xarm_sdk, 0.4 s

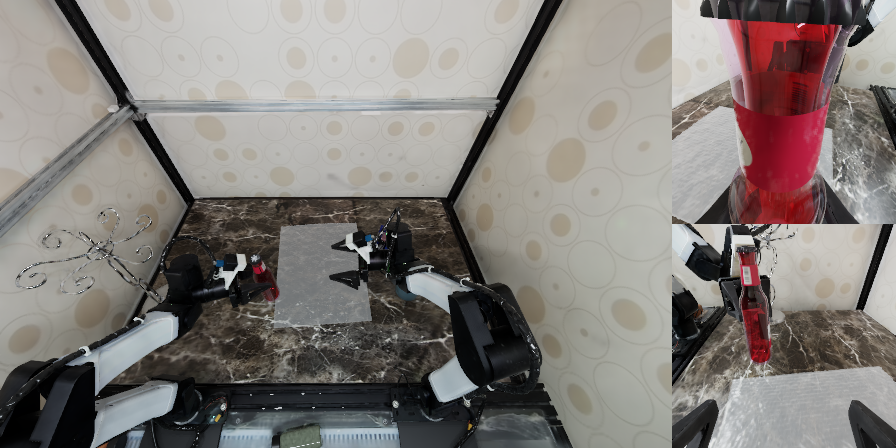R 311 -65 194, 6 99 -14, 100 -6 0, 94. L 268 127 183, 33 -93 -17, -94 -34 0, 49. Camera -58 -57 797, 64 -1 -77, -1 -100 1
right.set_servo_cartesian([310.6, -64.5, 194.2, -178.1, -81.9, 84.7])
right.set_gripper_position(839)
left.set_servo_cartesian([268.4, 127.3, 183.3, 179.1, -80.5, -69.3])
left.set_gripper_position(439)

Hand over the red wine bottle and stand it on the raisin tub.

right.set_servo_cartesian([313.7, -54.2, 213.6, -172.1, -84.2, 81.5])
right.set_gripper_position(849)
left.set_servo_cartesian([286.8, 86.9, 210.8, 172.4, -78.8, -69.4])
left.set_gripper_position(63)
